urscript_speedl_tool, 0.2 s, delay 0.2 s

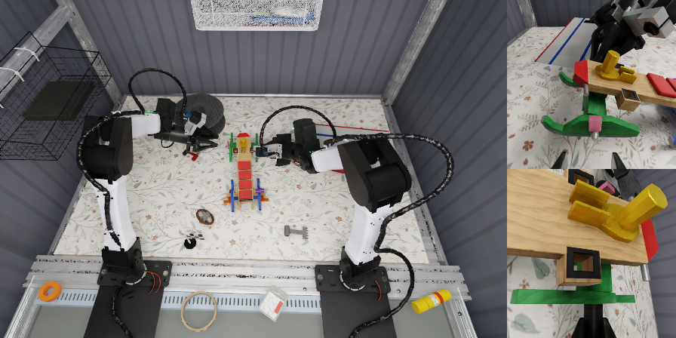R 28 737 593, -73 46 50, 2 -72 69, 13. L -139 714 604, 96 28 -1, -2 3 -100, 33. Camera 818, -1 83 56, 100 1 0

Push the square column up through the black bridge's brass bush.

speedl(in_tool([-0.026, -0.027, 0.025, 0.05, 0.01, -0.06]), a=5) # right
rq_move(255) # right
speedl(in_tool([0.000, 0.000, 0.002, 0.00, 0.00, 0.02]), a=5) # left
rq_move(163) # left
